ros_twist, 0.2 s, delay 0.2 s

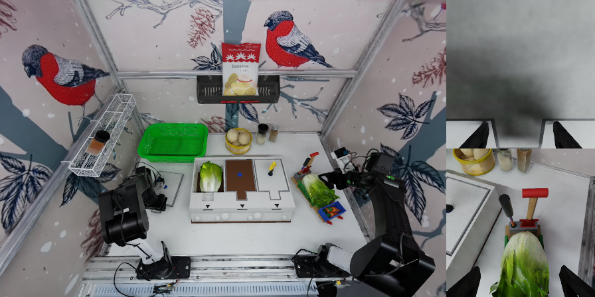R 303 -371 216, 66 25 -71, 34 -94 -1, 85. L 247 391 18, -1 -1 -100, -16 -99 1, 65. Camera -113 78 878, 65 -1 -76, -1 -100 0

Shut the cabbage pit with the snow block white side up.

right_twist: {linear: {x: 0.000, y: 0.000, z: 0.000}, angular: {x: 0.00, y: 0.00, z: 0.00}}
right_gripper: {position: 0.085}
left_twist: {linear: {x: -0.002, y: -0.006, z: -0.003}, angular: {x: -0.03, y: 0.00, z: 0.00}}
left_gripper: {position: 0.060}
